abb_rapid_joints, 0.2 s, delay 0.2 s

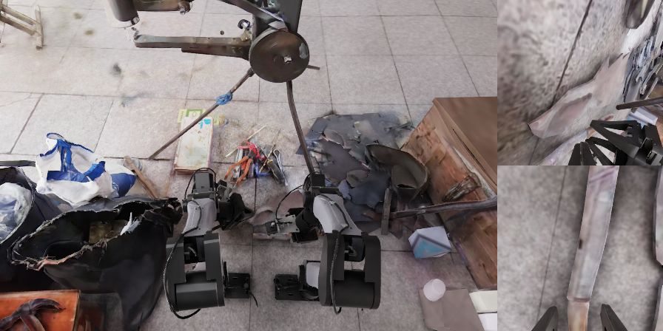R joints -2 72 33 -54 -15 -105, 153 -89 17, -6 28 -96, 98 22 1, 37. L joints 8 70 28 -36 49 -25, 204 41 57, 23 -72 -65, 36 -56 75, 0. Camera -154 39 933, 52 1 -86, 3 -100 0
T_ROB_R: MoveAbsJ [-1.8,72.2,32.9,-53.9,-15.2,-104.9], vmax, fine, tool0;
T_ROB_R: g_MoveTo 37.3;
T_ROB_L: MoveAbsJ [7.6,70.4,28.0,-35.8,48.9,-24.8], vmax, fine, tool0;
T_ROB_L: g_MoveTo 0.0;

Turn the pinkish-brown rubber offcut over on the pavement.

T_ROB_R: MoveAbsJ [-1.4,71.3,34.5,-57.5,-16.6,-105.3], vmax, fine, tool0;
T_ROB_R: g_MoveTo 38.2;
T_ROB_L: MoveAbsJ [7.6,70.3,27.5,-35.6,48.9,-24.9], vmax, fine, tool0;
